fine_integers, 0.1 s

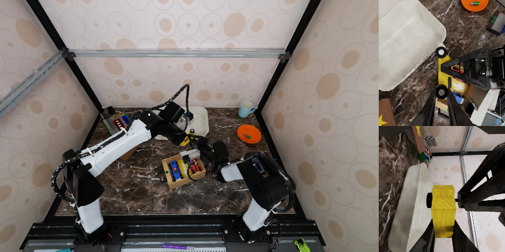R 379 -66 173, 71 70 -2, 2 1 100, 26. L 356 -27 208, 36 -36 -86, -72 -70 -1, 21. Camera -58 -53 795, 64 -2 -77, -1 -100 1
37947,-6564,17264,7456,17736,17492,2581,35644,-2732,20847,26284,-11139,7203,2077

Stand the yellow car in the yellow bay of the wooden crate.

37930,-6538,17760,7382,17569,17538,1194,35549,-2741,20258,26214,-11059,7196,996
